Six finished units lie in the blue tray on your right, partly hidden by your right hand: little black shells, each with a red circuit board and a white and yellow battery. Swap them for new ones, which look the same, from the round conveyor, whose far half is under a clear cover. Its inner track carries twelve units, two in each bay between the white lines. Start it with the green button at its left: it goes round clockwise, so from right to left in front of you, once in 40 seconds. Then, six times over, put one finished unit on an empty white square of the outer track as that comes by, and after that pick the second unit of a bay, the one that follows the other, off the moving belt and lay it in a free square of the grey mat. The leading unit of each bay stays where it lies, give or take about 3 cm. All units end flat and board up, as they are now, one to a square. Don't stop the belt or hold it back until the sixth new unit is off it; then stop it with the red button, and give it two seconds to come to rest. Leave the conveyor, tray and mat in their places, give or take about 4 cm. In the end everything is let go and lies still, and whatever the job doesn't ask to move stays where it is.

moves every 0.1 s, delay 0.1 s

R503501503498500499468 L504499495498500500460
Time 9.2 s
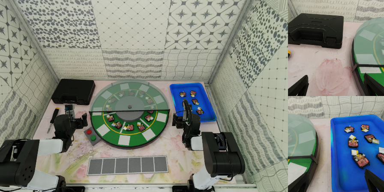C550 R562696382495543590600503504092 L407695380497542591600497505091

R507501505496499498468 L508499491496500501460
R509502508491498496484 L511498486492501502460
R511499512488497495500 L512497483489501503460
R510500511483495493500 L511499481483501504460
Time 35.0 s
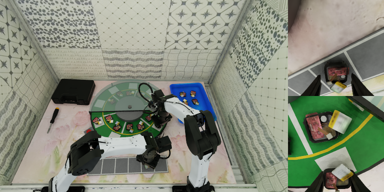C550 R527704370494600506585502553042 L509713316502600498588497453050

R490511492500507500515 L502489500500501503500
R491508493500507500515 L503481502500501503500
R489498495500507500512 L499481506501501503500
R488489497501506499500 L495482510501501504500
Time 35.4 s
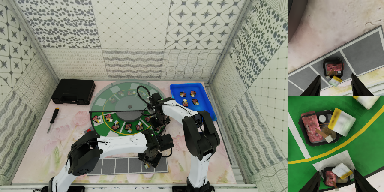C550 R525707367494600506588502548055 L511708316503600499588496453050

R489479499501507499500 L492488516501502504500
R492471501501507499500 L491489522502502503500
R502473507500507499500 L492491527503501503506
R512480509499507499500 L492492527503501502506
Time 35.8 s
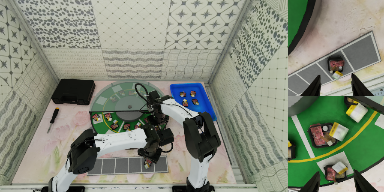C550 R522700368494599509590502543056 L510703321503600499588497453052

R522489514499507498500 L495492526504502502500
R530494519499508498500 L494495526504502502500
R532495524500508498505 L495496527505502501500
R531497526500507498505 L495498528506502501500
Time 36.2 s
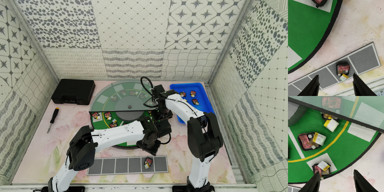C550 R529694373495599511594501534057 L509699329505600502588497453056

R530502526499507498500 L495500529506502500500
R530509526498508498500 L498499531507502499500
R530514525498510498500 L500499532508501498500
R530515526499512498500 L501498533509501497500
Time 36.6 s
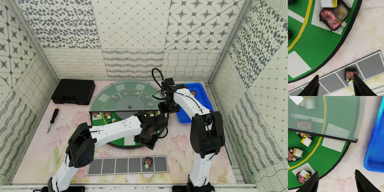C550 R540691381496599516597501523060 L506698336505600506588499453056

R530515527500513498500 L502498533510501497500
R530515530502515499500 L502498534509502497500
R530517531502515500500 L501498534509502497500
R530519533503514500500 L501498534508501497500
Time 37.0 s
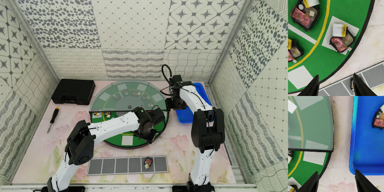C550 R550692388498598518600500510060 L505698345507599512589499453056

R529521534503513500500 L502498534508501497500
R529522534503512500500 L503498534507501497500
R529522534502510500500 L503498534507502498500
R530521534502509500500 L503501534506502498500
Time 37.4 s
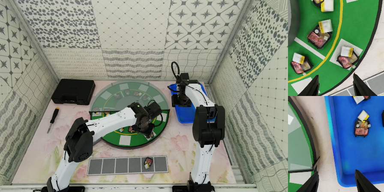C550 R560694396500598522600500496060 L504697354511598517589498454056

R520518525501506500500 L502504525505502500500
R517519522500504500500 L502505523504502500500
R514519521 L503504521503502500500
R516520522499502500500 L504503522503501500500
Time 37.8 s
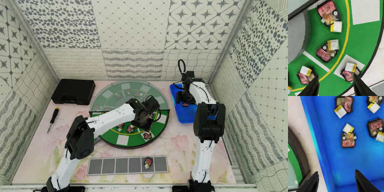C550 R568696403502597525599501489060 L504696360512597520588499453056

R512521514 L503503517
R510522509497500501500 L501505514
R507522508496499501500 L500506511
R507522510497499500500 L500506511
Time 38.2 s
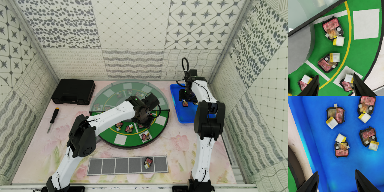C550 R573697408503596526599501486060 L504696365513597522588498453056

R506522509497499500500 L499506511
R505523507496499501500 L499506510
R505522508497498501500 L500506510
R505522508497499501500 L501506510
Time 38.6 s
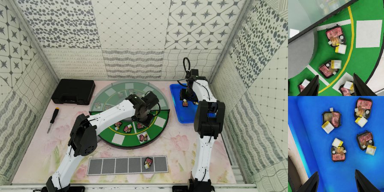C550 R575698410504596527599500486060 L504696367513597522588499453056

R504522506496499501500 L501506509
R502520505496498501500 L501506506
R499520504496498501500 L501506504
R498520501496498501500 L501506503
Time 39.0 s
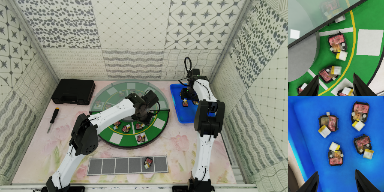C550 R577699412504596527599500485060 L504696369513597522588499453056

R498520501496498501500 L502505503
R498520501496498501500 L502505504
R498520501496499501500 L501505503
R498518501497499501500 L500504502
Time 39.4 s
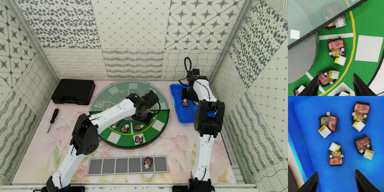C550 R577700412504597526599500486060 L504697369512597522588499453056

R498511500
R499502501
R499498502
R499498502
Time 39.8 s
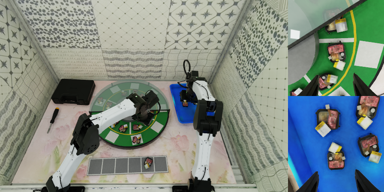C550 R577704411503597523599500487060 L504697369512597522588500453056

R499498502
R500498502
R500498502
R500498502
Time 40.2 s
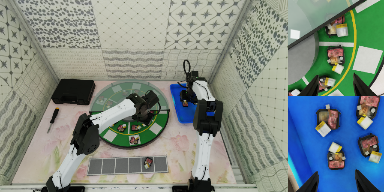C550 R577704411502597523599501487060 L504697369512597521588500453056

R500498501
R500498501
hold
hold
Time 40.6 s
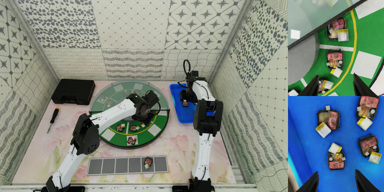C550 R577704412503597523599501487060 L504697370512597522588500453056

hold
hold
hold
hold
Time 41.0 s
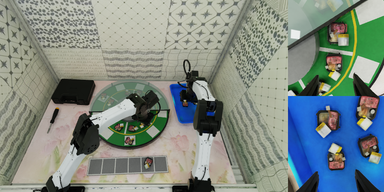C550 R577704412503597523599501487060 L504697370512597522588500453056

R500506500 L498499499501503500500
R499513501500499500500 L495499497500506500500
R499519500 L491504495500510500500
R499525498499498500500 L488505493500512499500
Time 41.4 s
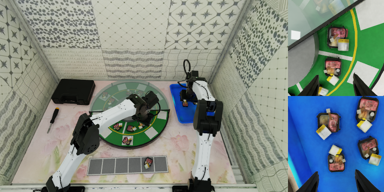C550 R577704413503597525599501487060 L504698370512597522587500451056

R499526497498498500500 L490500493501513497500
R499525498 L495492496503513494500
R499523499 L500488497503512493500
R499526497 L501490497503511493500
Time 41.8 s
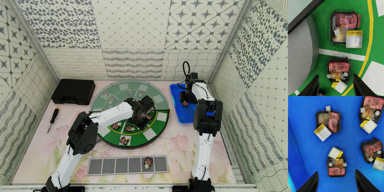C550 R577708413503596526599500488060 L498706367510598518581502441056

R499529495496499501500 L501493496502510494500
R499529494496499501500 L499495495502509495500
R499529494496499501500 L499496495501508495500
R499528494496500500500 L497500494501508496500
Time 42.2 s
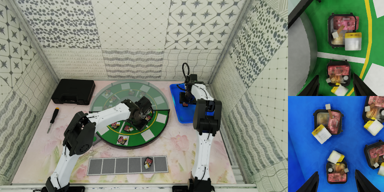C550 R577711414502596527599501489060 L496707367514597518576501435056

R499519494497500500500 L496504494500509497500
R499512494497500500500 L495507493500509497500
R499509494497500500460 L494511492499509498500
R499508494497500500460 L493515491499509499500
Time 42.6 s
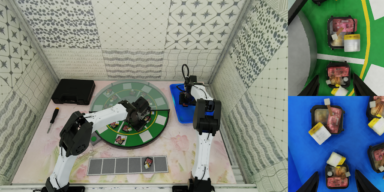C550 R577713414502596526599501489050 L495707367518597518571500430056

R499508494497500500478 L492510491499509500500
R499507494497500500484 L491505491498509501500
R499497494497500500484 L490506490498509501465
R499487494497500500484 L489506490498509501465
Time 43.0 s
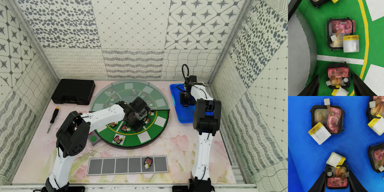C550 R577713413502596526599501489036 L494707366521596518565500424048

R499474495497500500490 L486505490498509502481
R500463497 L485504490497509502485
R500457497 L484494490497508502485
R499456494 L484485490498508502485
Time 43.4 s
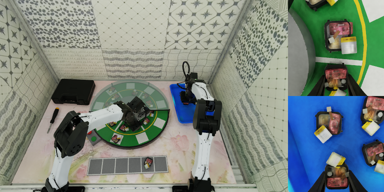C550 R577707414502597526599501489036 L492707366523596516559499419037

R499468491 L485475490498507502490
R499481490 L489466490498505501490
R499492489497500500490 L494461491499504499490
R500493492 L499463494501503498490
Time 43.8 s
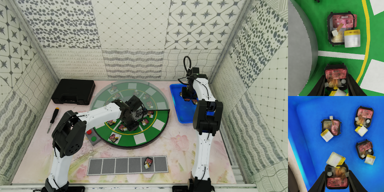C550 R577699414502597525599501489036 L488706365519597512555500417037

R500492494 L499466494501502497490
R500492495 L499469494500502498490
R500492496 L499471495
R500492497 L500470496501501497490
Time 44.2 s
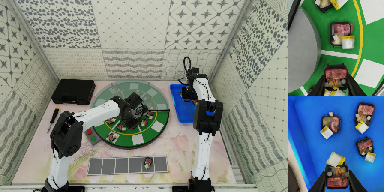C550 R577699413502597523599501489036 L488700364519597512554500416037

R500495498 L500473495501501497490
R500498499 L499473494501501497490
L500471495501501497490
R500503500 L501471496501501496490
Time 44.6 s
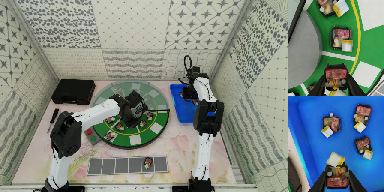C550 R577697412502597524599501489036 L488698364519598512554500416037

R500503500 L501474496502501496490
R500502500 L500478495501501497490
L500480495501501497490
L500481495501501497490
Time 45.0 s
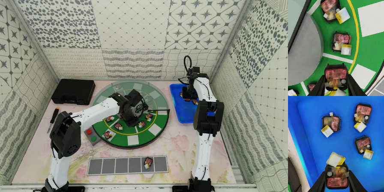C550 R577697412502597524599501489036 L488696364519598512554500416037

L501481496502501496490
L502482497502501496490
L502488497
L502498497
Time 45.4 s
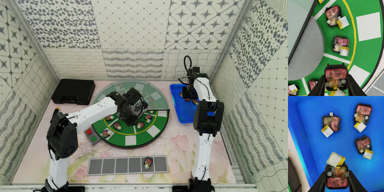C550 R577697412502597524599501489036 L488690364521597514554501416037

L501504497
L500505498
L500505498
L500505499
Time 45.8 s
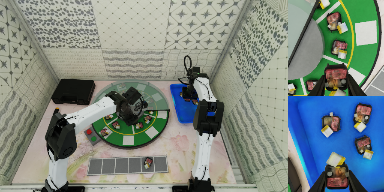C550 R577697412502597524599501489036 L488689364523596514553500415037

L499505499
L499505499
L499505499
L499505499
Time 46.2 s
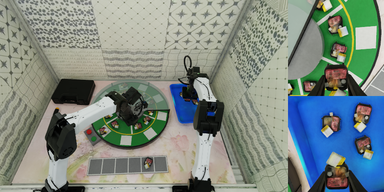C550 R577697412502597524599501489036 L488689364523596514553500415037

L500504500
L500502501
L501502501
L501502501
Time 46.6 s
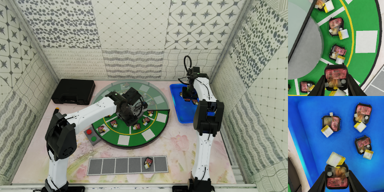C550 R577697412502597524599501489036 L488690363522597513553499415037

L501502501
hold
hold
hold
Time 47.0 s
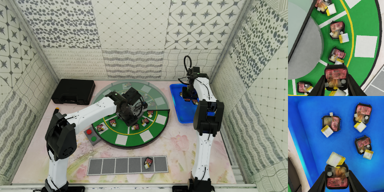C550 R577697412502597524599501489036 L488690363522597513553499415037

hold
hold
hold
hold
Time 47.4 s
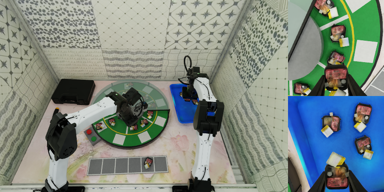C550 R577697412502597524599501489036 L488691363522597513553499415037

hold
hold
L500500494499498501490
L501501487499496501490
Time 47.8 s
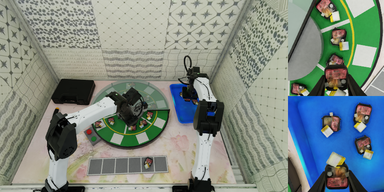C550 R577697412502597524599501489036 L488691364522597513553499415037

L500503477499491501490
L500504468499487501490
L501498465500481500490
L503489469503476499490
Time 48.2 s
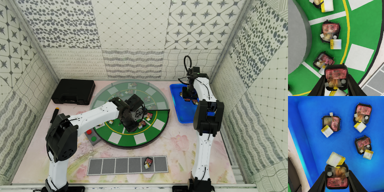C550 R577697412502597524599501489036 L488697355517598509558497418037

R495500496 L503488471504471498490
R490500492 L501491471504469499490
R484499486499499501490 L499494470503467499490
R478493482500498501490 L498495471504467499490
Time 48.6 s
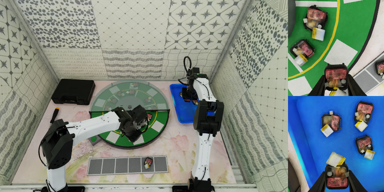C550 R576698412502597523599501489036 L490697345514598512572498430037

R474482483503498500490 L497495471504466498490
R474475485506498500490 L497495471505466498490
R475476485506497500490 L497496472505466498490
R477480484505497500490 L496497473506466498490
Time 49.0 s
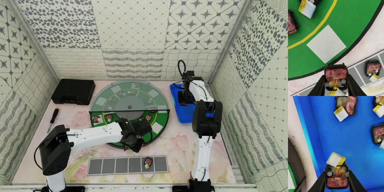C550 R568700405500598520600501494036 L491700332508598516589500455037

R478485483504497500490 L495501474506467498490
R478487482503496500490 L494503474507467498490
R477486482503495500490 L495506476507470498490
R477485483503494500490 L495509478507474498490
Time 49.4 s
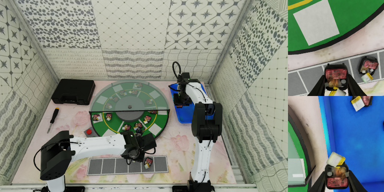C550 R561698400499598520600501500036 L492703321503598520598501480036

R477486482504493500490 L494515485506479499490
R477488481503492500490 L493520491505484500490
R477489480503491500490 L493520498504489501490
R477489482503491500490 L493519501504493502490
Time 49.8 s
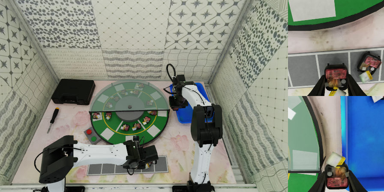C550 R553697394497598520600501507036 L493708315502597523600499497036

R476490481503492501490 L495513503504495501490
R476490481504493501490 L495510503504497501490
R477490480504494501490 L494507502504497502490
R477491480504494501490 L493507502503498503490
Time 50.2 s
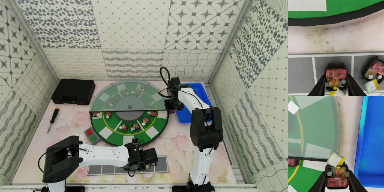C550 R547697390496598520599501515036 L493713315502597524600498501036

R477493481503495501490 L493506502503498503515
R478497482503496501490 L492505502503499503515
R479502483503498500490 L493496502503499503512
R481507483503499501490 L493489503503498505500
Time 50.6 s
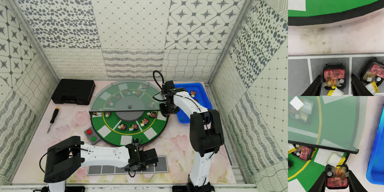C550 R538697383494598520597501524036 L494714315504597524600496501050

R486511487503501501490 L493481504503498505500
R490513491504502501490 L495473506503498504500
R495511495504503501490 L493472510502498504500
R496509496504504501490 L490472513502498504500
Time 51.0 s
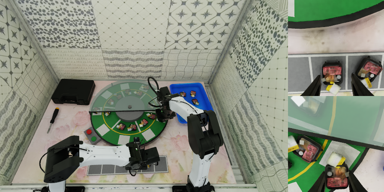C550 R533704379493598519597502526036 L495710316503597524600497501050

R497505496504505500490 L488473518502498504500
R497504493504507500490 L487474523502498503500
R496503491503508500490 L488475525501499503507
R496503490503508501490 L489475524500499502506
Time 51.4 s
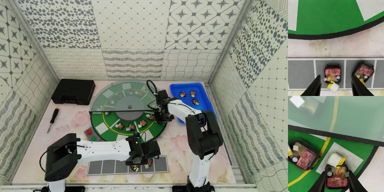C550 R532707377494598521597501523036 L495706321501597524600498504052

R496503490502508501515 L490476524
R496504489502508501515 L490479522499500502500
R495496491501509500512 L490483522498499502500
R497489491500509500500 L490486522497499502500
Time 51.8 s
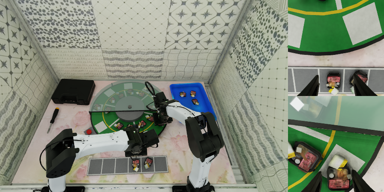C550 R530707375494597523598501519050 L494701328501597524600497506056

R499478492500509500500 L490491523496499503500
R501467494501509500500 L490496522496498504500
R509463501502508500500 L490498521495498504500
R518465505502506499500 L490497521495498503500
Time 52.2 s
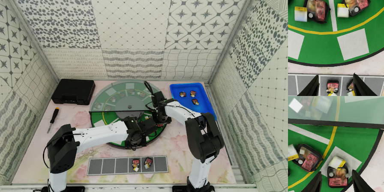C550 R529703374496597523599501512050 L493698338502598522599496510056

R529474509501504499500 L491496521494498503500
R538481512500503499500 L491496521494497503500
R542487515500501499511 L491496520494498503500
R538490517501498500511 L490497519494498503500
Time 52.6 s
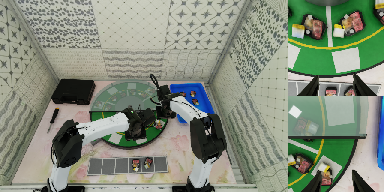C550 R534697378497597525600501507050 L493698346502598518599495513056

R535496517501496500506 L489497518494498503500
R534501517500495500500 L490497518495498503500
R533506518500495500500 L490497515495498504500
R533506520500495501500 L491497512495498504500
